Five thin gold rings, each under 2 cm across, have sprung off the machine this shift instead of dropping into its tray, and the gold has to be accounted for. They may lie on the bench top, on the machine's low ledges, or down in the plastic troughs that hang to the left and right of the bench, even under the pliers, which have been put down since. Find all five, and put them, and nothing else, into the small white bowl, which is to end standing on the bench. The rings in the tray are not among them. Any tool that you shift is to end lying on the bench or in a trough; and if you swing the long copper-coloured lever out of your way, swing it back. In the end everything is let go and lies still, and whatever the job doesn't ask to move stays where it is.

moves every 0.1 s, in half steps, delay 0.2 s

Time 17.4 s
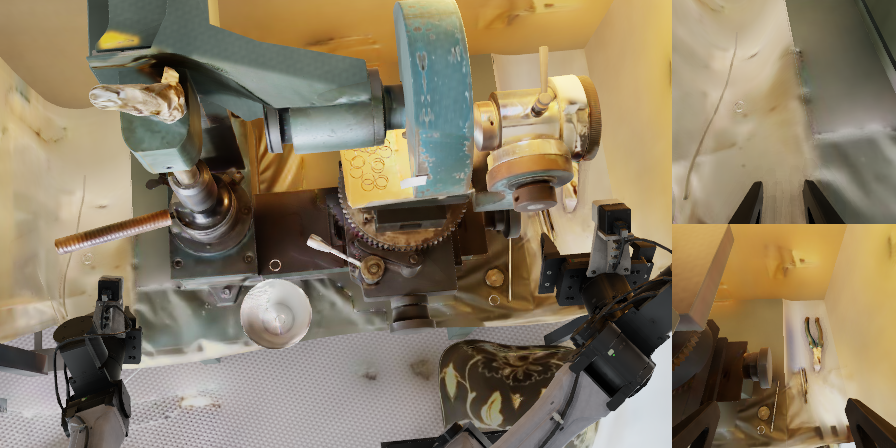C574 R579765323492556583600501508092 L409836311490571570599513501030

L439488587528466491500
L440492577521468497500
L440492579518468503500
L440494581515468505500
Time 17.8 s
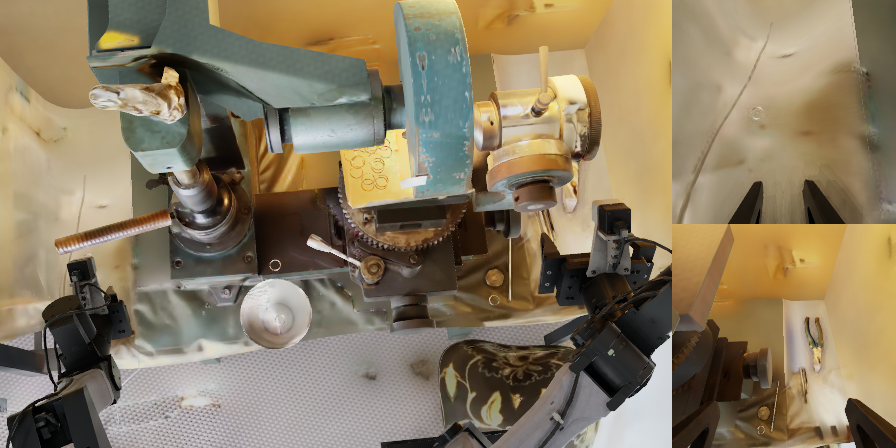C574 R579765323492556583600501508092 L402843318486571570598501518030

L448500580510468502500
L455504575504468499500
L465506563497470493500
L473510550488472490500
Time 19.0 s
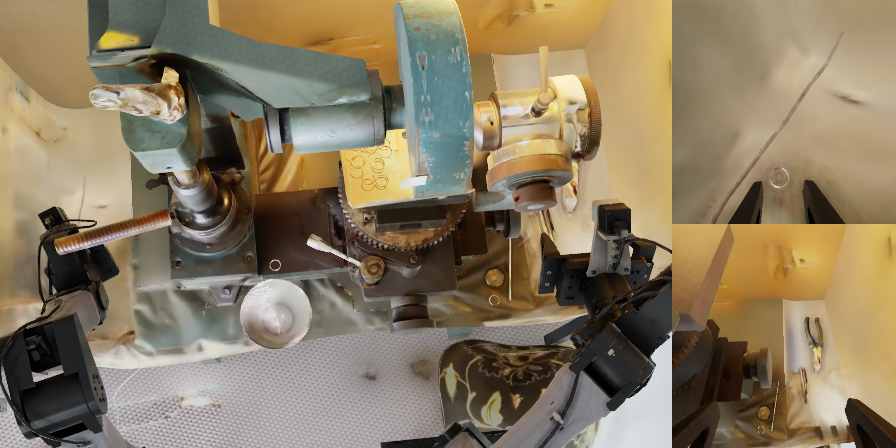C574 R579765323492556583600501508092 L390852336474583549587498548030

L497498504497494495500
L497496508
L496492511
L493490515
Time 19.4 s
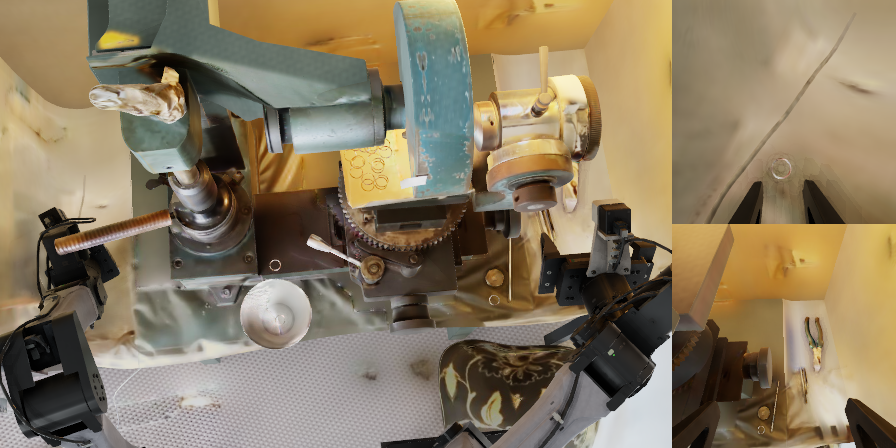C574 R579765323492556583600501508092 L391853334476586545587499550030

L494490513
L497496508
hold
hold
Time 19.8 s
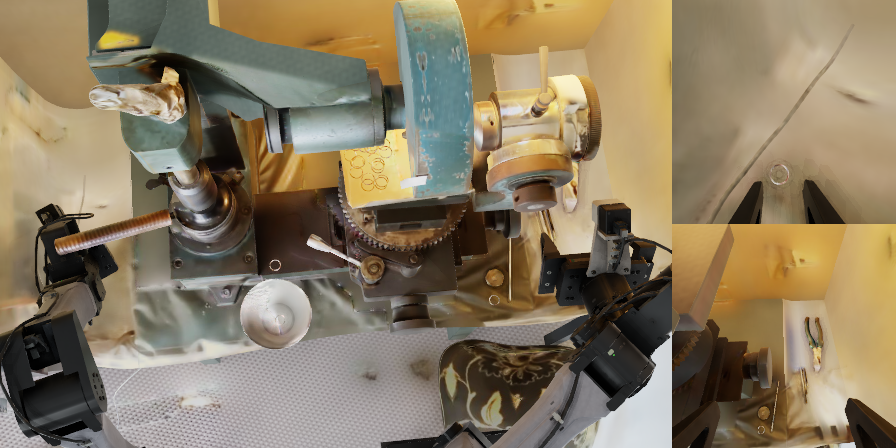C574 R579765323492556583600501508092 L390852336476586545586497551030

hold
hold
hold
L494504511508502503500
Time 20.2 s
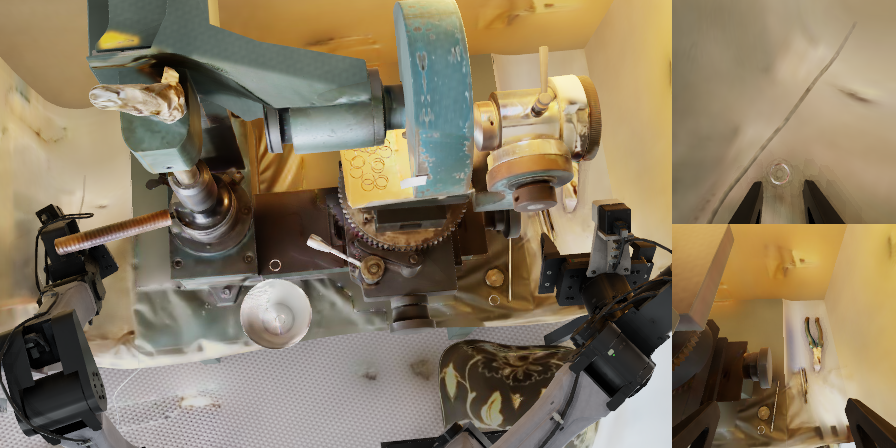C574 R579765323492556583600501508092 L390852336476586544586497552030

L488510522515502505500
L489518518513502504500
L494520509508502501500
L500518500
L501518494500502500500
L501516492
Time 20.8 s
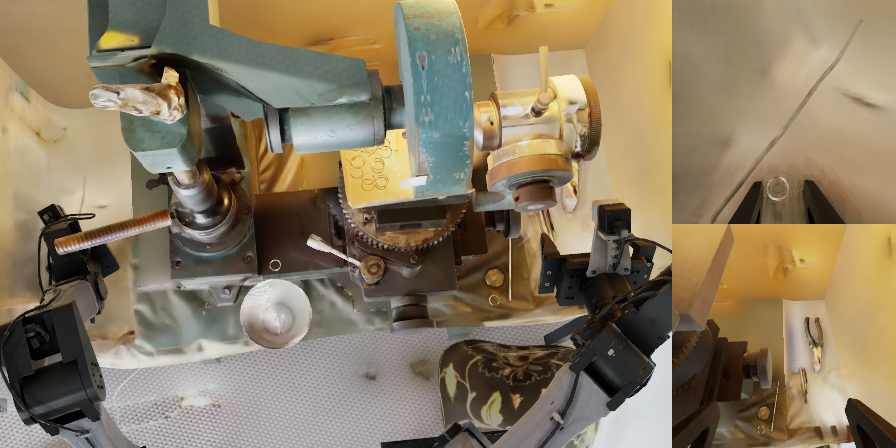C574 R579765323492556583600501508092 L390856337475585546586497552030

L502518490498502498500
L502514490
L502514490
L504514490
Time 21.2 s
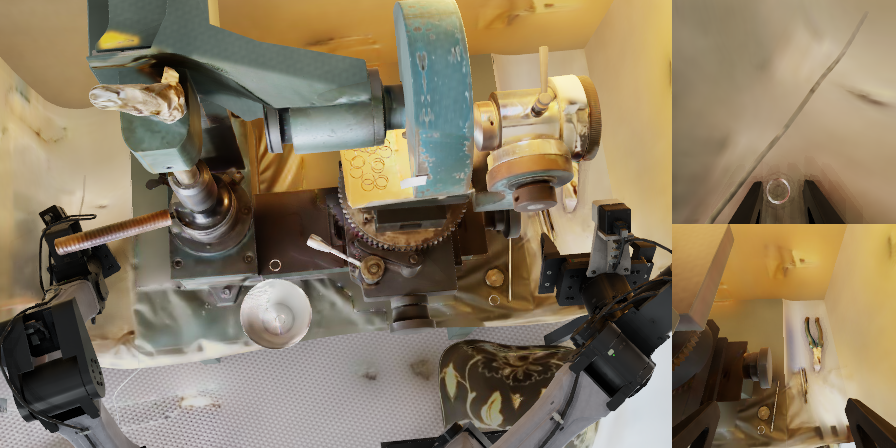C574 R579765323492556583600501508092 L390857337476586545586497552030

L502514490
L502514490
L502512490
L504512489
L508510489
L508510489
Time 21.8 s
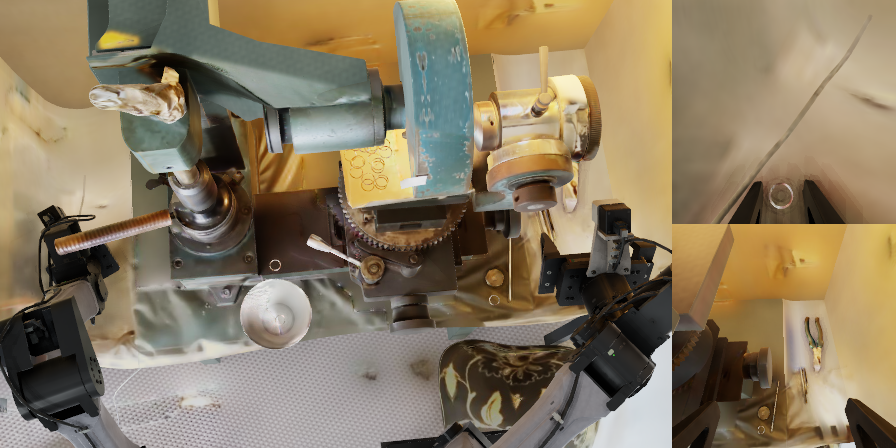C574 R579765323492556583600501508092 L389857337475585546585497552030

L508510489
L508510489
L508510489
L508508489
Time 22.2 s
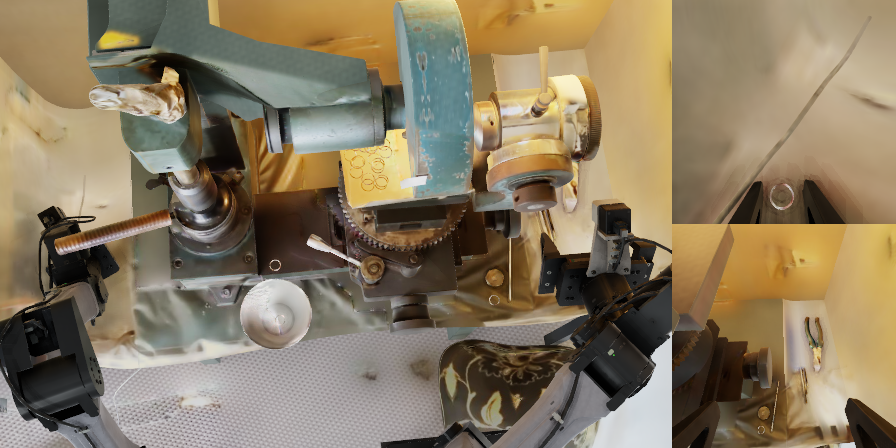C574 R579765323492556583600501508092 L389857337475585547586497552030

L508512489
L508516489
L508516491
L508516491
L508516491
L508516491
L508516489
L508516489
L508516491
L508516491
L508516491
L508516489
L508516489
L508516489
L508516489
L505506495498500500500
L504496499500500500500
L505496495
L506496491
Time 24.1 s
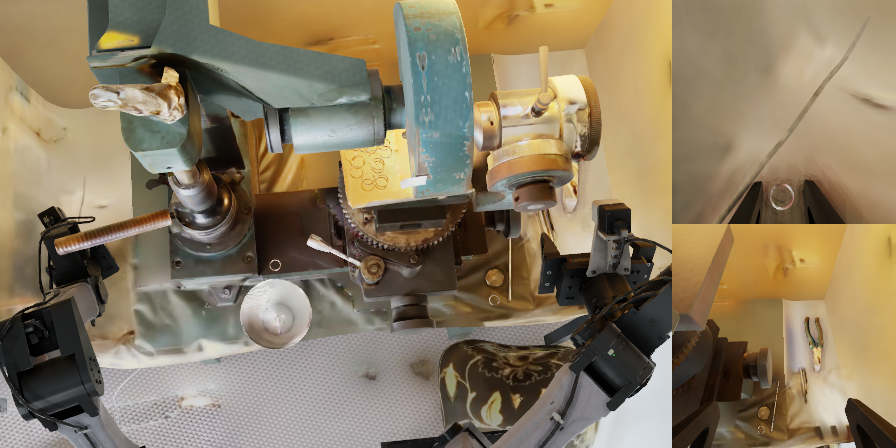C574 R579765323492556583600501508092 L389857337475584547586497551030

L506502487
L506508487496500497500
L507512485494500497500
L509516483492500497500
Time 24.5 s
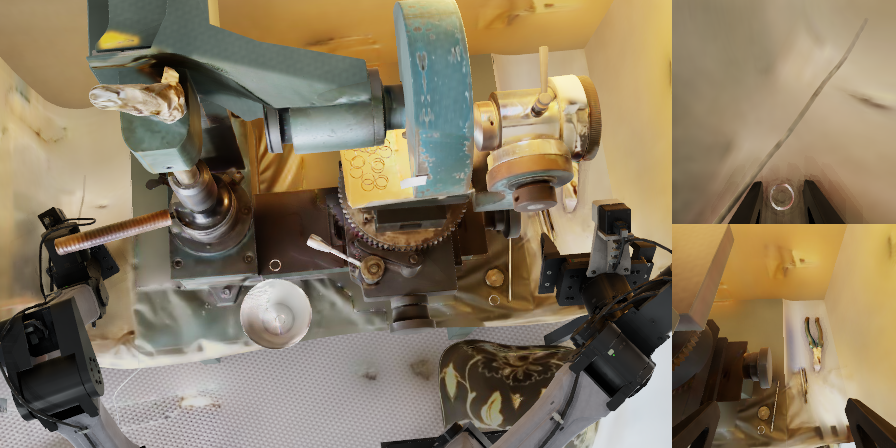C574 R579765323492556583600501508092 L389857337474583549586497551030

L509516485492500497500
L509514485492500497500
L509514485492500497500
L509514485492500497500
L509516485492500497500
L507516483492500497500
L509516483492500497500
L509514485492500497500
L509514485490500496500
L509516483490500496500
L507514485490500496500
L507516483490500496500
L509514485490500496500
L508504489494500497500
L505494493496500497500
L506496489
L509496485
L509502483
L510508479492500497500
L512512478490500496500
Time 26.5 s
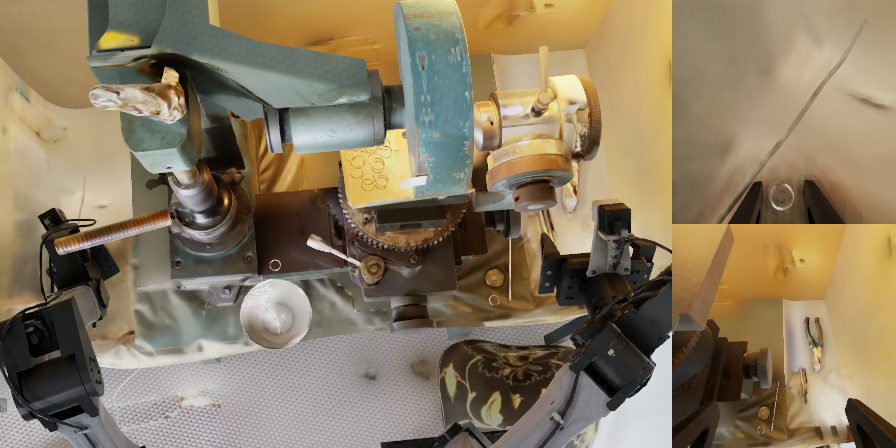C574 R579765323492556583600501508092 L389857337474583549586497551030

L512516478489500494500
L512516478489498494500
L510516477489498494500
L512516478489500494500
L510516475489498494500
L512516478489500494500
L512516478489500494500
L512516478489500494500
L510516477489498496500
L510514477490498496500
L508514477490498496500
L508514477490498496500
L508514477490498496500
L508514477490498496500
L505514481490498496500
L504514487490498496500
L504512487490498496495
L504514487490498496495
L504512487490498496500
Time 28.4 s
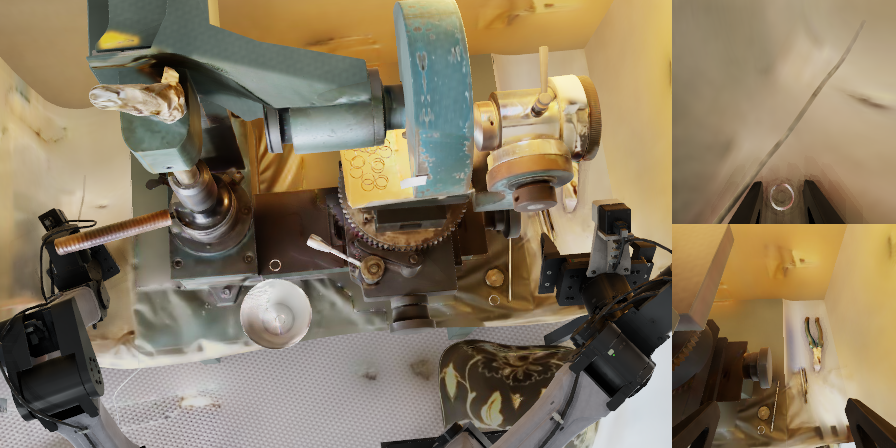C574 R579765323492556583600501508092 L389857337474583550586496551029

L502512488490500496500
L502512488490500496500
L502512488492500497500
L504512489492500497495
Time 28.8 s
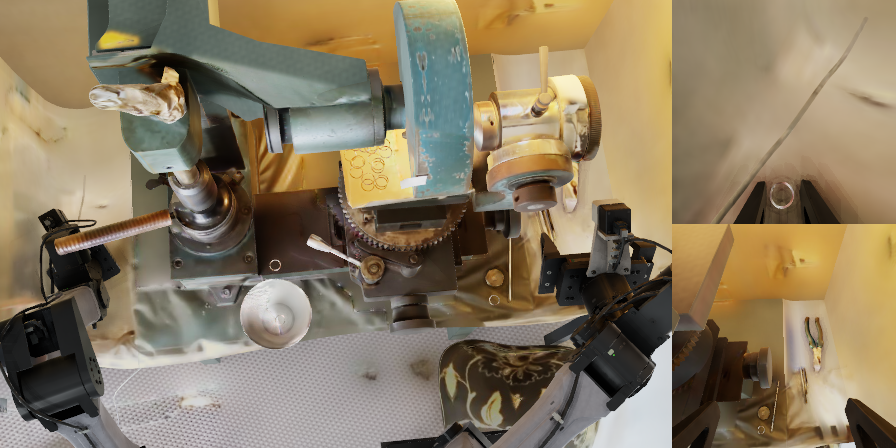C574 R579765323492556583600501508092 L389857337474583549586496551025

L506512489492500497495
L504510489492500499494
L502510490494500499494
L502510490494500499494
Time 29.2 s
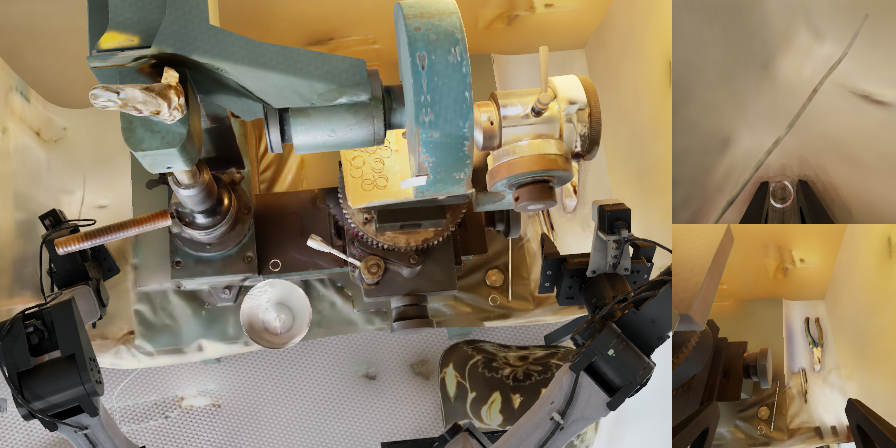C574 R579765323492556583600501508092 L390858337475584548586496551020

L501508492496500499494
L499508492496498501495
L497508491
L495508491
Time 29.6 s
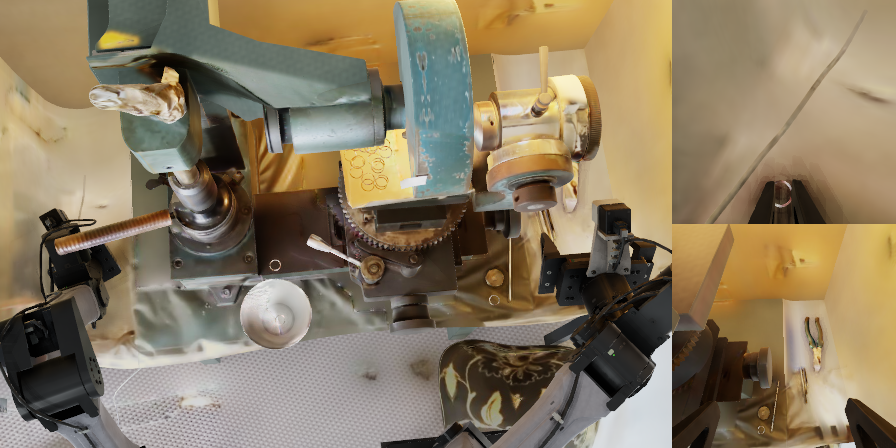C574 R579765323492556583600501508092 L390858337476584548586495551012

L495508491
L495508491
L495506491
L495508491
L495508491
L495508491
L495508491
L495508491
L495508491
L495506491
L495506491
L495508491
L495506491
L495506491
L495508491
L495508491
L495498495498498502500
L492488499499498504500
L492478501502498502500
L491466503504498499500
L492466501503498496517
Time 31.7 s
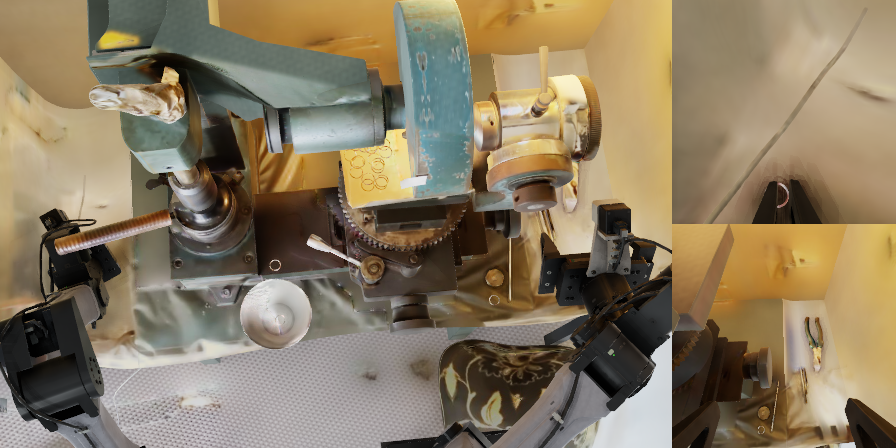C574 R579765323492556583600501508092 L390858337476585548586495551010

L493466503503500494517
L496466513507500497509
L494472513506500499500
L493472515508500501500
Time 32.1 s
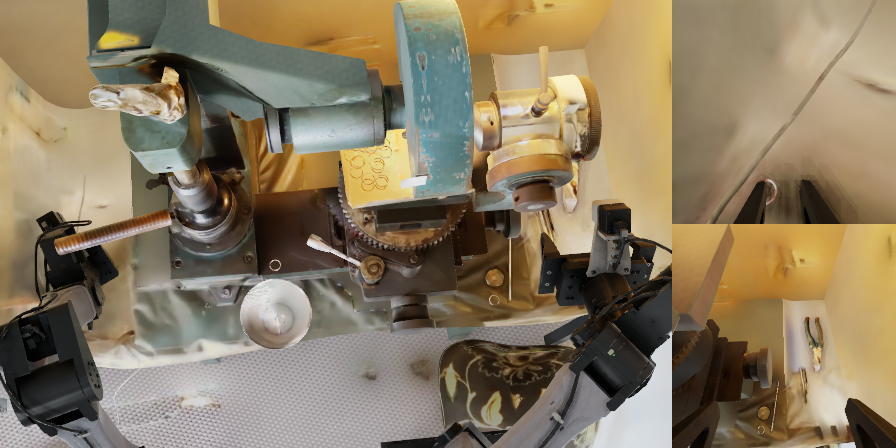C574 R579765323492556583600501508092 L390857335479587545586494551026

L493472515508500501500
L493472515510500502500
L493472515510500502500
L493472515510500502500
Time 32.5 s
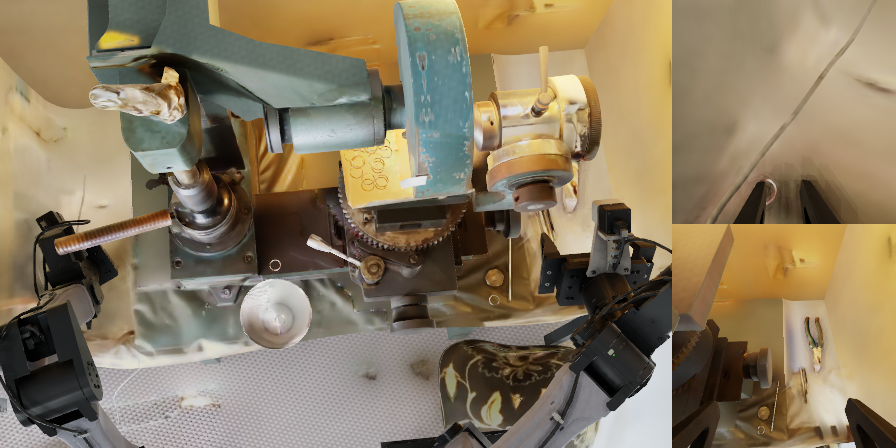C574 R579765323492556583600501508092 L390857334480587545586494551026

L491472517510500504500
L489474518511498506500
L486476522511498506500
L486476524513498508500
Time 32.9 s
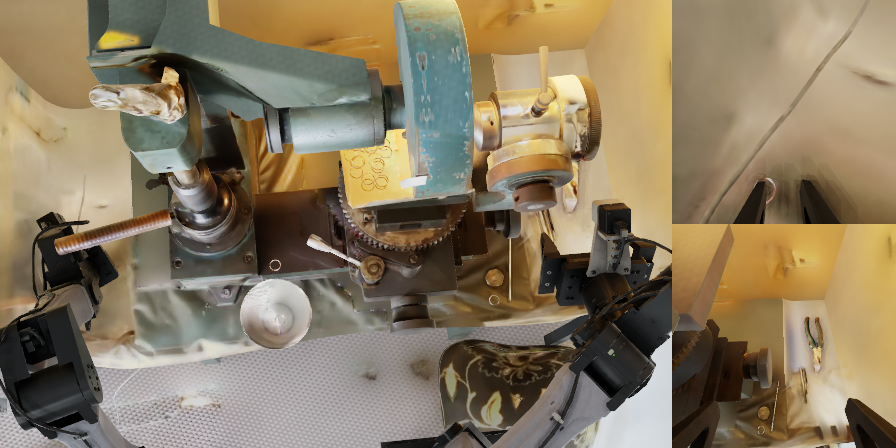C574 R579765323492556583600501508092 L391857333482588543586493551026

L486478524511498508500
L486478522511498508500
L486480522511498506500
L488480522511498506500
L488482520511498506500
L488482520509500506500
L491486515507500505500
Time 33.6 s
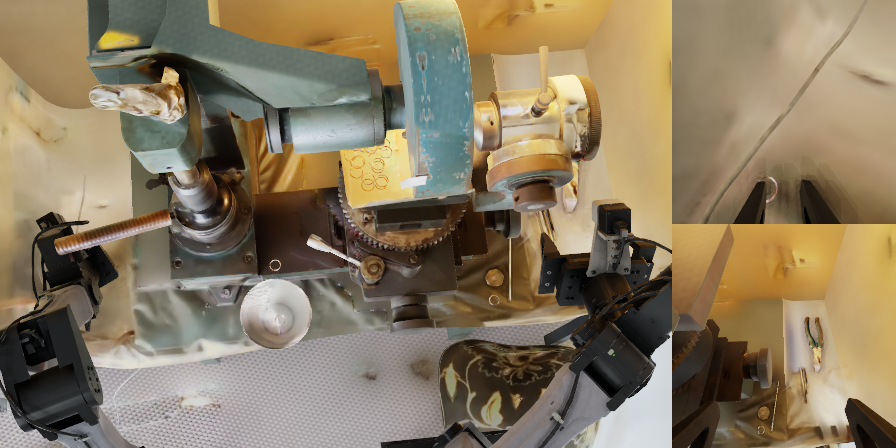C574 R579765323492556583600501508092 L391856333482588544586492551026

L494492511
L495496507
L497498504
hold
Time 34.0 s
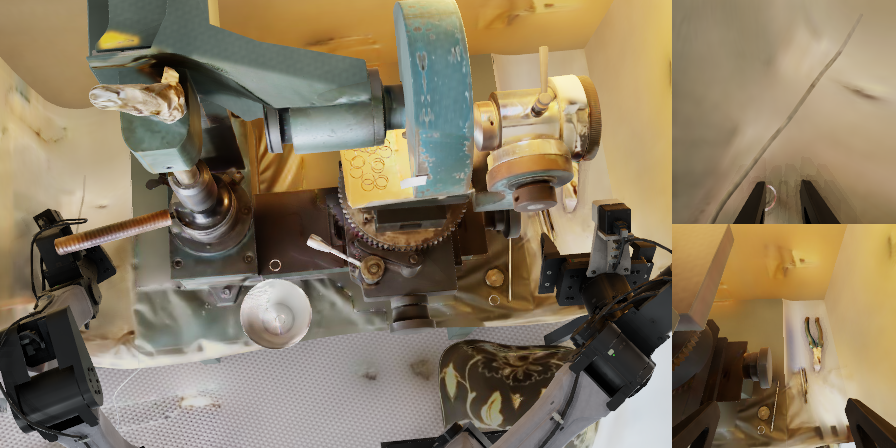C574 R579765323492556583600501508092 L390855335480586547586492551026

hold
hold
L499496494493500505500
L496494485484502511500
L497494479477502514500
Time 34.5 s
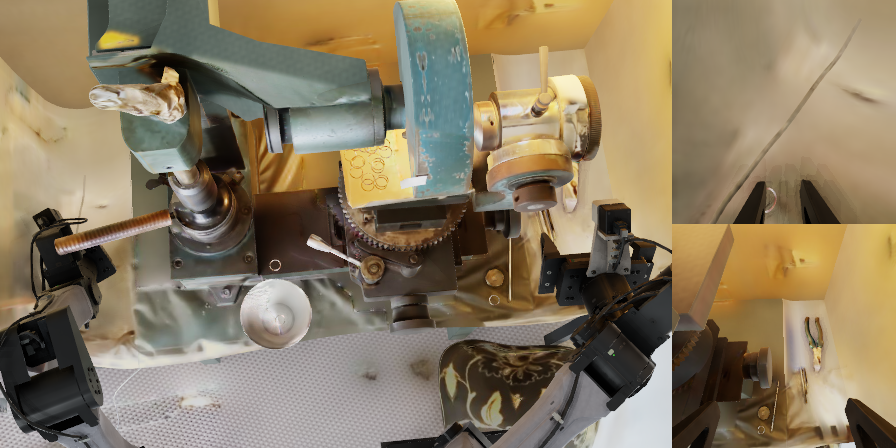C574 R579765323492556583600501508092 L390854336479586547586493551026

L498496475473504518500
L506502479475504514500
L510508477478506510500
L509508481483504507500
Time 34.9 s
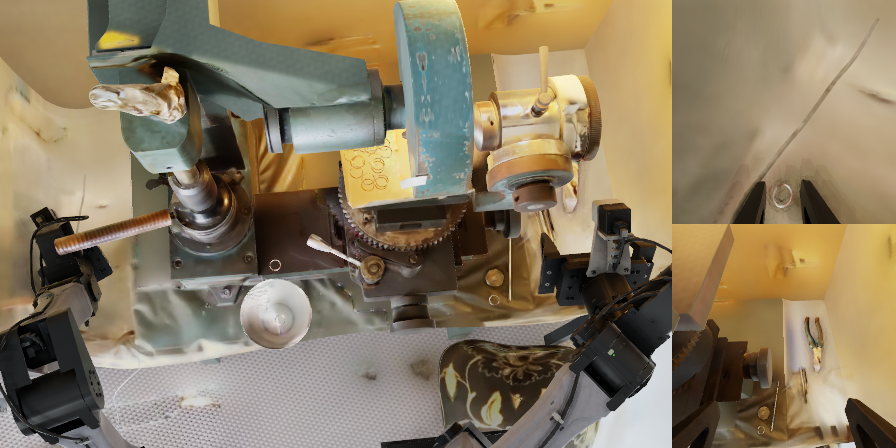C574 R579765323492556583600501508092 L387853334472587542585502552026

L508506487487504504500
L510504491489504502500
L511504494490504500500
L513504494490504498500
